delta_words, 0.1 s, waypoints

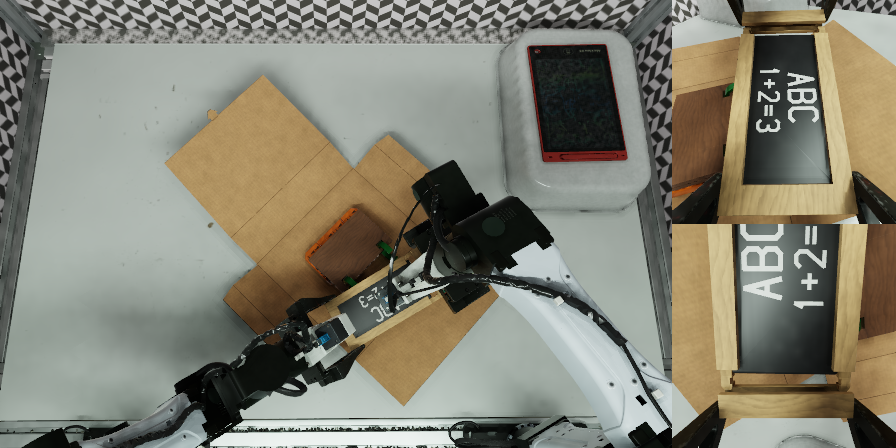R 156 735 118, -6 100 1, -53 -4 85, 84. L 17 782 37, 76 43 48, 51 6 -86, 84. Camera 851, 1 97 25, 100 -1 0

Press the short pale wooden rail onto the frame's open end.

R right 12 up 4 away 4 cw 3 tipleft 1 close 15 L left 1 tipaway 0 close 15
